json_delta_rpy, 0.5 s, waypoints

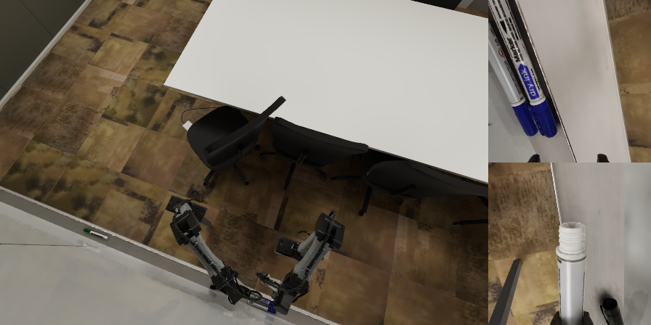R 248 35 61, 19 8 -98, 97 -13 18, 13. L 221 266 61, 38 -7 -92, -89 26 -38, 37. Camera 92 55 1305, -33 -12 -94, -34 94 0

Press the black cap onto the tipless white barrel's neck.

{"right": {"position": {"x": -67.5, "y": -99.4, "z": 69.3}, "rotation": {"roll": 12.5, "pitch": 26.9, "yaw": -23.9}, "grip": 0.00}, "left": {"position": {"x": 40.3, "y": -114.5, "z": 13.0}, "rotation": {"roll": -7.2, "pitch": -1.5, "yaw": 10.2}, "grip": 0.41}}
